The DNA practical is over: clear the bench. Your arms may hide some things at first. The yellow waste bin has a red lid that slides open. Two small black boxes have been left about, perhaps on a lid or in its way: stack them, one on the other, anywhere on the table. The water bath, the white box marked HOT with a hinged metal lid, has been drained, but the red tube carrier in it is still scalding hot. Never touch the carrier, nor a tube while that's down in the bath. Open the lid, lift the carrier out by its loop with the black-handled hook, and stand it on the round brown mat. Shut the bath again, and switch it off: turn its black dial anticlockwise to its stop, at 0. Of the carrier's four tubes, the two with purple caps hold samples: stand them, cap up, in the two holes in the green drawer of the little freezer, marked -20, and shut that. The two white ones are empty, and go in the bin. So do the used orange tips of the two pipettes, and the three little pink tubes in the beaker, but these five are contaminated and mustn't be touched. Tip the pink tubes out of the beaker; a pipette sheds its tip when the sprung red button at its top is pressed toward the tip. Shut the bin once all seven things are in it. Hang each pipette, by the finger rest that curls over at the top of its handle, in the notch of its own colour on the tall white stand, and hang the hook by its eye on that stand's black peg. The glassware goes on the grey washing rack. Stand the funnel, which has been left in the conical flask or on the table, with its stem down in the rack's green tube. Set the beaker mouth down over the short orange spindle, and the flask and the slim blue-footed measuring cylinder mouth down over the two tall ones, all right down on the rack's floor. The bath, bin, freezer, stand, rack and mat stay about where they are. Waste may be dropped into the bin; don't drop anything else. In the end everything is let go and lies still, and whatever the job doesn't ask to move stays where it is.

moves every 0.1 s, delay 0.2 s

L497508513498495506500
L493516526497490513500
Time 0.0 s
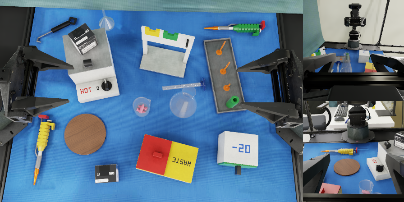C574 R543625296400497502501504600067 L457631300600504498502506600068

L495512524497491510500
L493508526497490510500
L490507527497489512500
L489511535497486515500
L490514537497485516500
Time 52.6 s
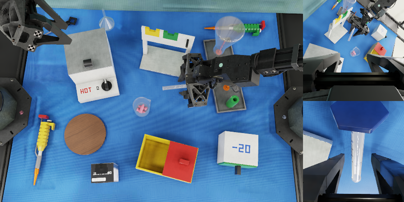C574 R524701324471595514509518402032 L455626326574567499464542583052

R501500501500500500482
R501500501500500500488
R501500501500500500488
R501500501500500500488
R500492497
R500483494
R497473487501498499490
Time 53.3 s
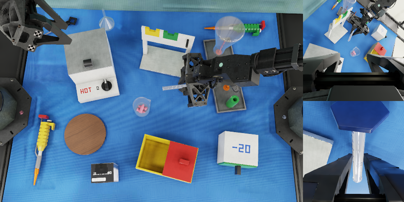C574 R524701324471595514509518402013 L455626326574567499464542583052

R493467481502497499490
R496469482506492494490
R500472487510488491490
R509476497512486488490
R513477504513486487490
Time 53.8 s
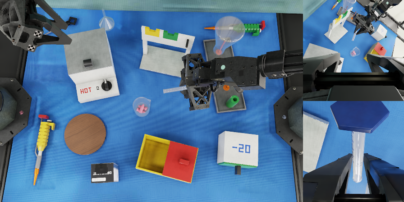C574 R524692319477596516515520403013 L455626326574567499464542583052

R518478509513487487490
R519479512514487487490
R520479513514487486490
R519479512514487486490
R519478512513487486490
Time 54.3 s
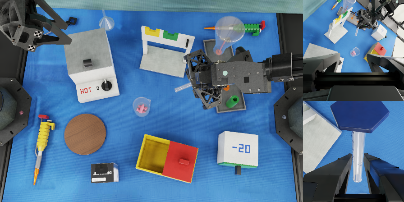C574 R531684322494595530539530413013 L455626326574567499464542583052

R518477512513487486490
R517476513514488485490
R517477513514488485490
R517477513514488485490
R517478513514489485490
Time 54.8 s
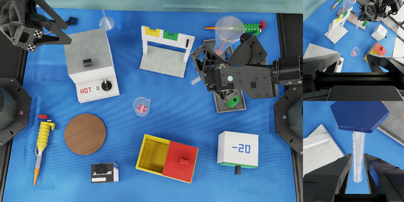C574 R540677327509588547561532428013 L455626326574567499464542583052

R519479513514489484490
R519480512514489483490
R519479512514489483490
R519479512515489483490
R518479510515489483490
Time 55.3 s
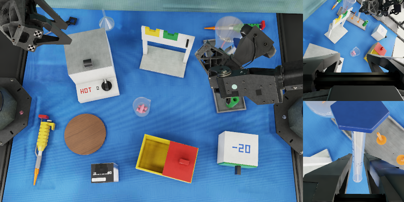C574 R547669333520574564579526444013 L455626326574567499464542583052

R517478510514489483490
R514481508514489483490
R512484507514489483490
R509493504515489483490
R505502503515489483490
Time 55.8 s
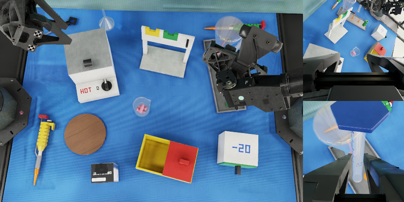C574 R554662336526555579591513461013 L455626326574567499464542583052

R502508501511492488490
R501508500506496493490
R501508500504498497490
R500508500503498498490
R500508499502498498490
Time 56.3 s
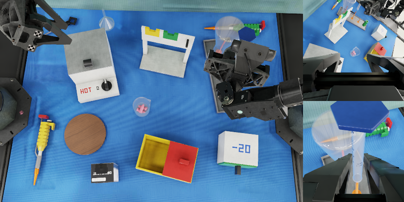C574 R556663337525540588596501472013 L455626326574567499464542583052

R500507499502498498490
R500504499
hold
hold
hold
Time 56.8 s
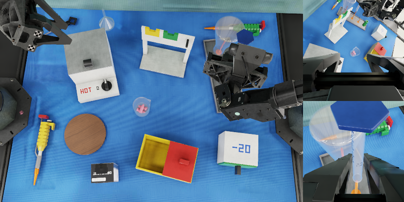C574 R556666337525539588596500472013 L455626326574567499464542583052

hold
hold
hold
hold
hold
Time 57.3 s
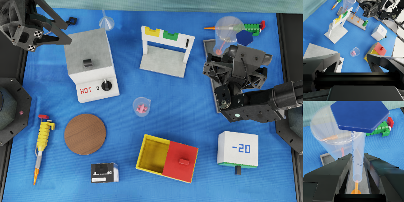C574 R555666337524538589596500474013 L455626326574567499464542583052

hold
R501502500500501501490
R500503499
R499502499
hold
hold
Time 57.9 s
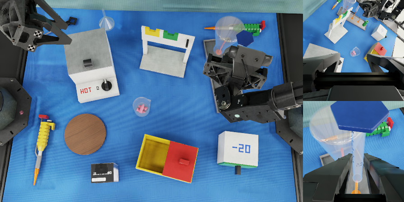C574 R556667337525537589596500473013 L455626326574567499464542583052

hold
R499503500
R500506500
R499509500
R500510500
R501514500
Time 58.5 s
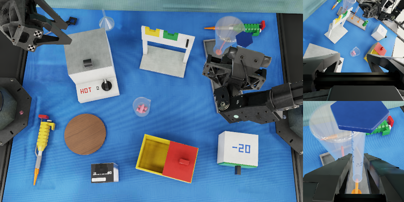C574 R555668337525538589596501473013 L455626326574567499464542583052

R500519500
R500522500
R500523500
R501522500
R501519500
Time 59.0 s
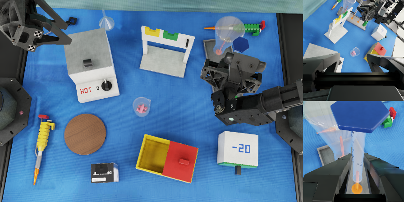C574 R555675337525538589596501472013 L455626326574567499464542583052

R500515500
R500510500
R501508501
R501508500
R501508500
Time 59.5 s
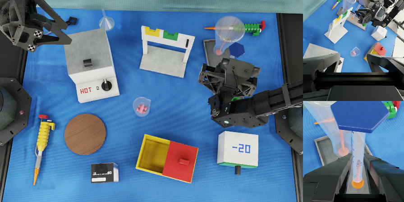C574 R555682337525538589596501473013 L455626326574567499464542583052

R501509500
R501508500
R501507500
R501504500
hold
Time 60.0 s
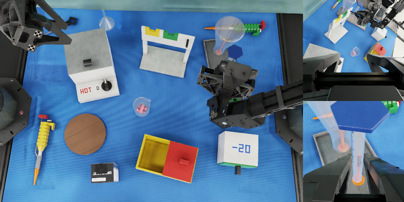C574 R555685337525538589596501473013 L455626326574567499464542583052

hold
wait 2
R501500500500500501517
R501500500500500501517
R501499500500500500514
hold
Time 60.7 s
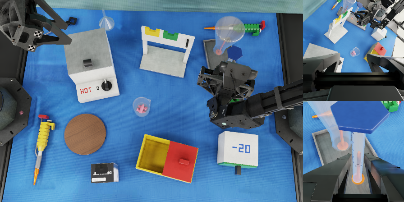C574 R555686337525538589596501473021 L455626326574567499464542583052

hold
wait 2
R498497495 L507512496501502499500
R497495489 L515524491503503497500
R496493486 L520531488503504496500
R494492484 L521533485504504496515
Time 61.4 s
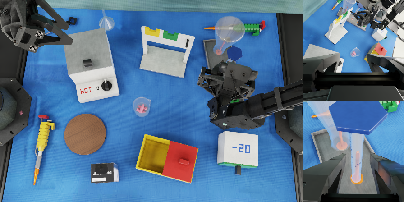C574 R556686336525537589596501473028 L456627326575566499465541584052

R493492484 L520535486504503497515
R493492485 L519534487504503497509
R494494490 L519534486504503497500
R496497495 L519534485503502498500
R497498499 L517533484503503498500
